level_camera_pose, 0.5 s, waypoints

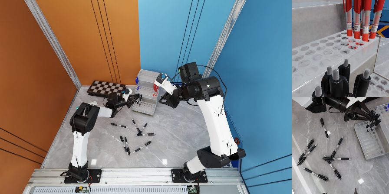R 81 481 390, -57 74 36, 56 3 83, 27. L -72 736 620, 88 7 47, 47 2 -88, 15. Camera 878, 0 76 65, 100 0 0
R520620348443574536556503583027 L482684405588507547547502412015

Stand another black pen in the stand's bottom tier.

R520620348443574536556503583028 L482688405587511547548500412000
